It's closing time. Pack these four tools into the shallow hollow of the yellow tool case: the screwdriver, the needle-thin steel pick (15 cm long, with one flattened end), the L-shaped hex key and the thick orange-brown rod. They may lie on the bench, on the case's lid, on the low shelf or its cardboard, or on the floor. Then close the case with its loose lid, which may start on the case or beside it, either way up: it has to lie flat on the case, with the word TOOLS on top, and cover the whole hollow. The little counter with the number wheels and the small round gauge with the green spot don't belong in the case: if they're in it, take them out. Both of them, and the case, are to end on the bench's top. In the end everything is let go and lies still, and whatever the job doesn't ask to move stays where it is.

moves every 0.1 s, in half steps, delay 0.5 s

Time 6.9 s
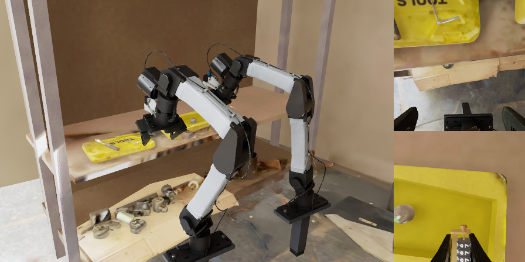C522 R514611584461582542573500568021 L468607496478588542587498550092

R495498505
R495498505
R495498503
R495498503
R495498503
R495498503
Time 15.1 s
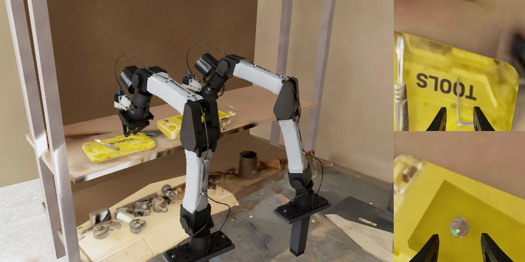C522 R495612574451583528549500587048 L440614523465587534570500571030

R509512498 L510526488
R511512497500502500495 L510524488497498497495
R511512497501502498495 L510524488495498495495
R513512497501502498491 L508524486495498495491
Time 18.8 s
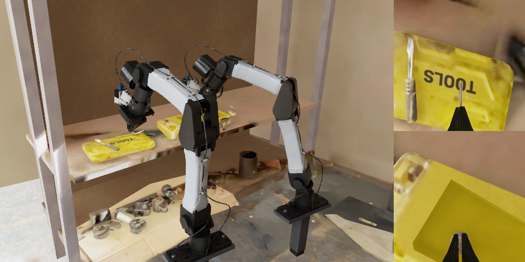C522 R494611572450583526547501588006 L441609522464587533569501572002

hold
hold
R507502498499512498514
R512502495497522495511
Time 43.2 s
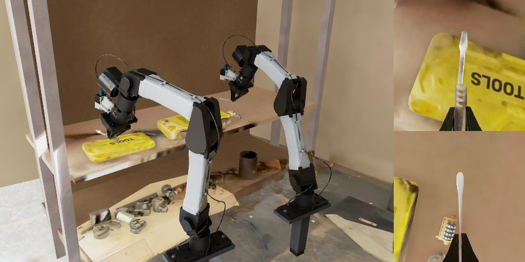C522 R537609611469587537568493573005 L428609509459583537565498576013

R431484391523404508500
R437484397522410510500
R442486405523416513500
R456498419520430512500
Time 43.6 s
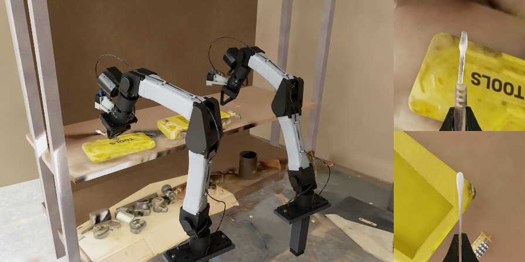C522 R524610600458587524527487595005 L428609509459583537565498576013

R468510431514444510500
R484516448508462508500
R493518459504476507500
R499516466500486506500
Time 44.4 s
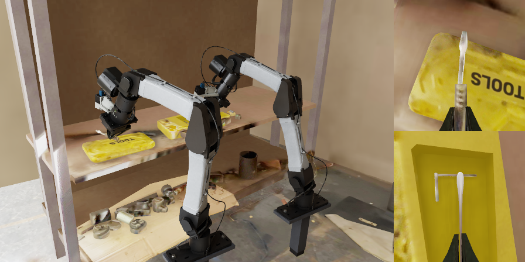C522 R507613578445584502455468584005 L428609509459583537565498576013

R500510471496494505500
R500510471495494503514 L508486508499508502500
R500510471494494500511 L518472518499516502500
R500490471494494500506 L543468547498538506500
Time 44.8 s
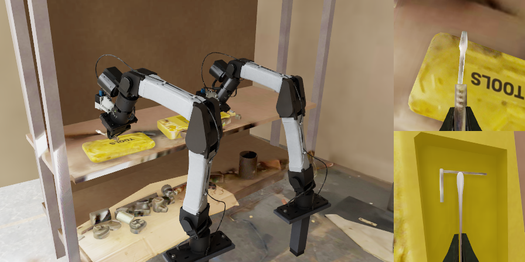C522 R507618578445583501452467581005 L428609509459583537565498576013

R502474469494494500500 L563474572497556510500
R499458473496496501500 L587484595497576510500
R490448483498496506500 L601492605497588510500
R509452484495502505500 L607494613499594512500
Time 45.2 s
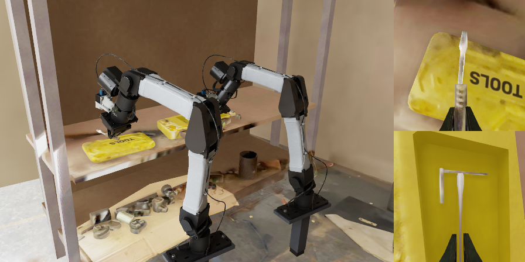C522 R506619578443582503453465581010 L429609509460584537566498576013

R530458481491508504500 L611494614501596513500
R572466474484520506508 L616496614502596515500
R610464471479534509508 L618498612502596515500
R639478456476544512508 L621500611506596516500
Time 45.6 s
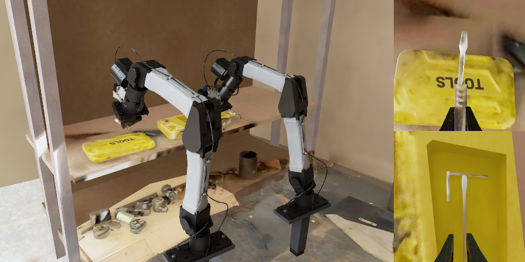C522 R508614576444583502452466581016 L440604521468583546585504553013

R640496444473548513505 L620504606508596515500
R626530442470548512506 L622504605512596516500
R612554448470548512500 L624502606515598519500
R600578455470550512506 L620504598518592518500
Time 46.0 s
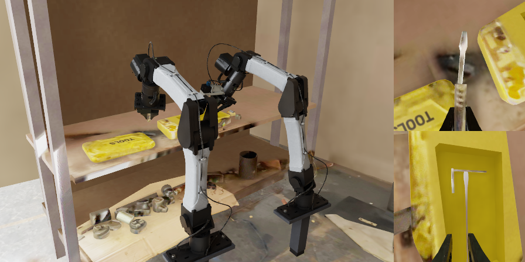C522 R512611575445584501454469583020 L456603538486582555599509512013

R592592461471550513500 L614506590520586518500
R587608471471552513506 L595518570515572513500
R582620482471552513500 L578526555512560510500
R578628495474554511506 L551530533507540504500
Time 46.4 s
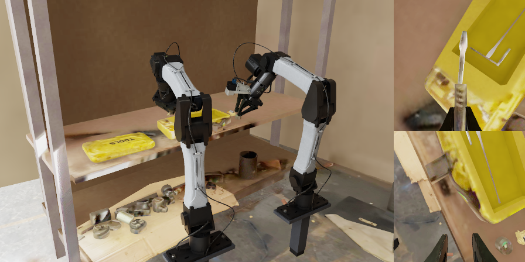C522 R537610569444582507478476595029 L475604556508581558591518463013

R574632504476552512505 L532528519504526501500
R570634509476552512507 L519516507502516499500
R567636513478552512505 L514518502499510496500
R564638516478552512506 L512518501497508495500
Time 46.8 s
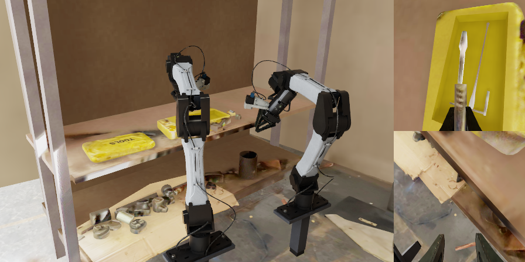C522 R558627565445582515511489599037 L495607573527579555562530427013

R562644515476554512500 L513518499495508495500
R557646512476556510500 L513518499495508495500
R554648509476560510500 L511518499495506495500
R551652502474566509500 L511514499498506493500
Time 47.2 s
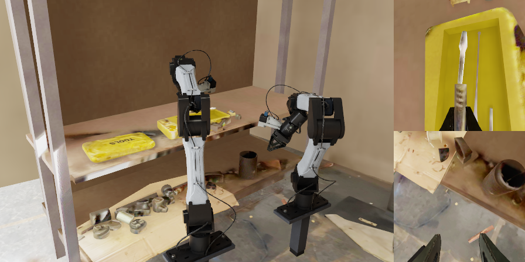C522 R574649570449582525542498591045 L499609576530578554552534422013

R551654498474570509500 L511514499498506493500
R546644490474572509500 L511514499498506493500
R542634483474572509500 L511514499498506493500
R537616479479566509500 L511514499498506493500
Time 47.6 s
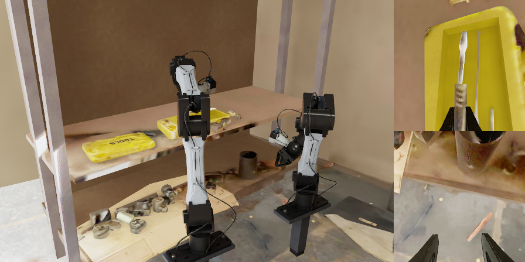C522 R586672578456582536566503575050 L499610577530579554551534421013

R532602476481562507500 L511514499498506493500
R524582474484552506500 L511514499498506493500
R520568472484544506500 L509510496497504495500
R512548472488534505500 L505504497
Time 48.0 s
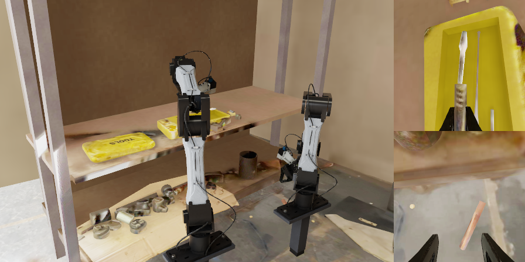C522 R597695585469583546586505550050 L499610577530579554551534421013

R509532476491526504500
R502516478493518504500
R498508479495512505500
R497504482497508503500
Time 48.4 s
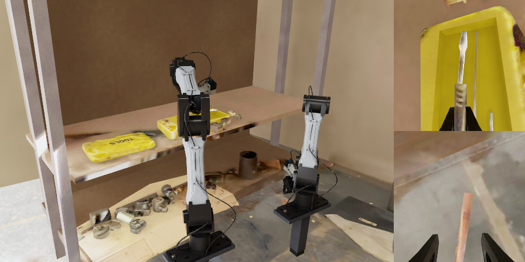C522 R603711586481585550597506525050 L500611577533579553550533420013

R495502482497506503500
R493502479495506505500
R493502479495504505500
R493502481497504503500
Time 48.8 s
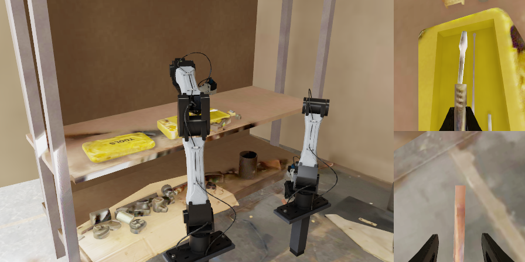C522 R605716585486586549599507515050 L500612577534578552550532420013

R494500484497504503500
R495500482497504503500
R495502482497504503500
R495502482497504503500
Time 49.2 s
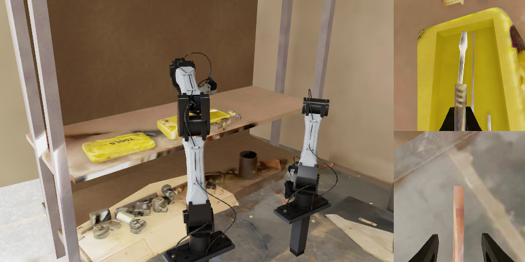C522 R605716585487586549599507513050 L500612576534578552550532419013

R495502482497504503500
R493502481497504503500
R495500482497504503500 L502506492
R495502482495504503500 L504516487
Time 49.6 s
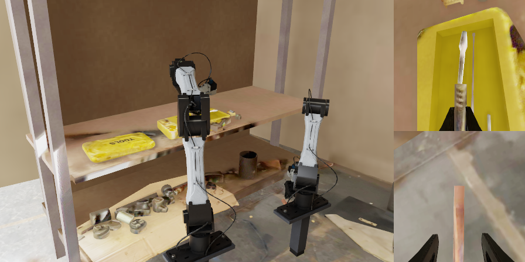C522 R605716585487586549599507513050 L500612576534578552550532419013

R494502484497504503500 L502516484
R494502484497504503500 L502506484
R494502484495504503500 L503502488
R495502482495502503500 L503504490
R494502484 L502506494
R494500484 L502508494
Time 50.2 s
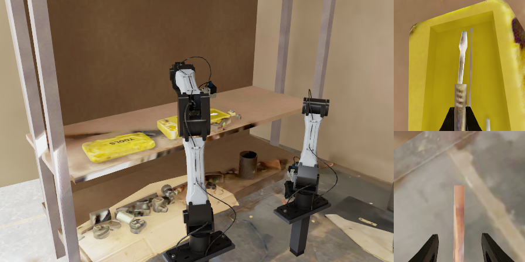C522 R605716585487586550599507513050 L500616576534579550550530419013

R494500484 L502508494500500500514
R494500486 L500506494498500501511
R494500486 L500506494496500501506
R496500486 L500508492
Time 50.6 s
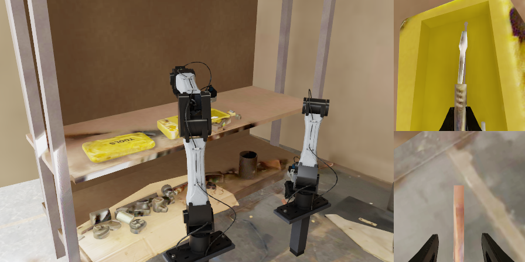C522 R605716585487586549599508513050 L501619575534578552550531419013

R494500486 L500508492
R494500486 L500508492
R494500486 L500490492
R494500486 L500474492
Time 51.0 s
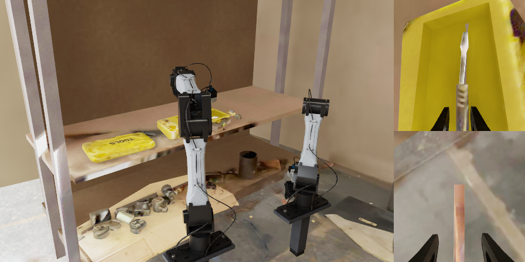C522 R605716585487586549599508513050 L501619576534577554550534420025

R496500486 L499458498
R495500488 L497450512
R494500490 L488456505500494500505
R497500489 L478460498499488498505
R497500489 L450466469494472492510
R495500488 L424470443489456487508
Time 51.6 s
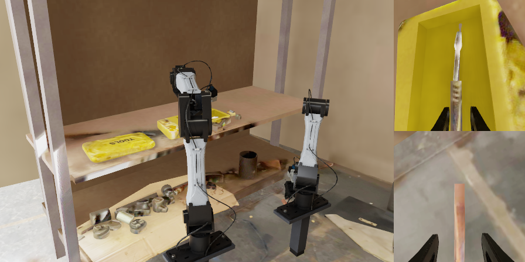C522 R605717584487586549599508512050 L501616573535579551550531419024

R494500490 L397478409488436482511
R495500488 L390478380489424478508
R497500489 L391480370493418479512
R496500491 L389486371495414480508
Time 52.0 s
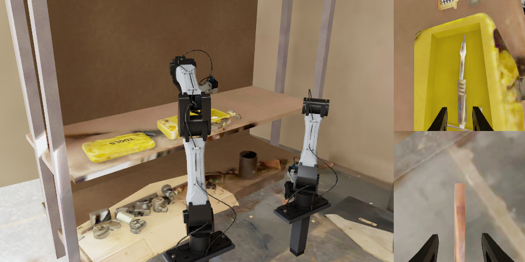C522 R605717584487586549599508512050 L501609572535578551550531419029

R496500491 L388496373497410481512
R496500491 L388502375497408481509
R496500491 L389504371499406481506
R496500491 L389506369503406482500
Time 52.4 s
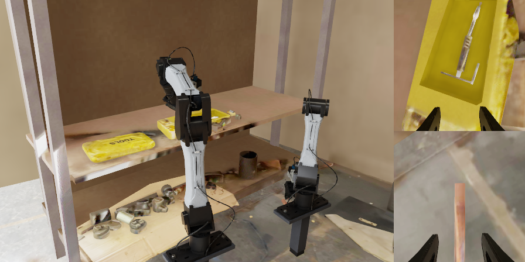C522 R605717584487586549599508512050 L485607557525579556575520437046

R496498491 L396510375502408484500
R498498493 L405512380504412485500
L420514399504426487500
R499496502 L434514411503436488500
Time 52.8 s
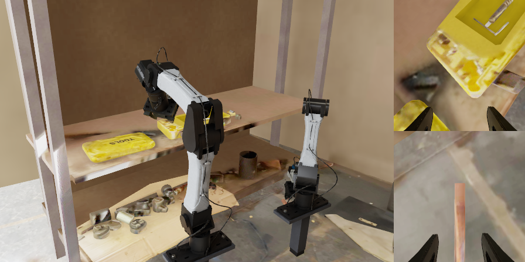C522 R605717584487586549599508512050 L468605535505577563597511478060

R499496502 L452510435501452490500
R499496502 L464508450500462494500
R499496502 L478506469499476496500
R501496502 L485504479499484498500
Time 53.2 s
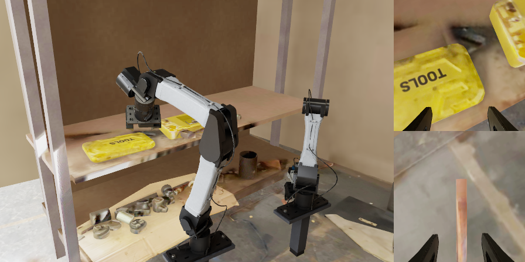C522 R604717583486587547599509512050 L451606515481575563597503525062

R501496504 L488502484498488499500
R501496504 L489502487498490499500
R501496504 L491502487496490499500
R501496504 L491502489496490501500
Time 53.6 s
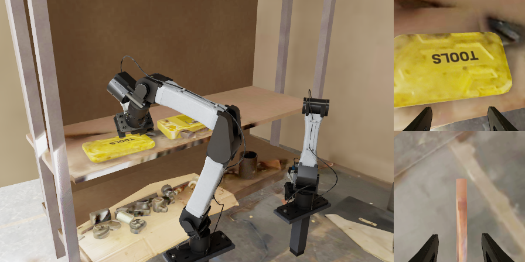C522 R604717583486587547599509512050 L444607506471575559589498546062

R501496504 L491502489498492501500
R501496504 L491502489498492501500
R501496504 L493502490496492501500
R501496504 L493502490496492499500
